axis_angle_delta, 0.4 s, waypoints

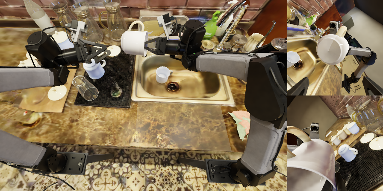R 462 20 375, 13 99 -2, 73 -11 -68, 7. L 399 167 403, 27 -96 2, -59 -15 79, 91. Camera 56 0 734, 43 3 -90, 4 -100 -2

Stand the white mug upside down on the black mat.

right position: -0.8 1.7 2.6; rotation: 0.66 -0.63 0.41 13.4; gripper: 0.0
left position: 0.4 -0.7 1.8; rotation: -0.47 -0.74 -0.49 5.0; gripper: 9.2
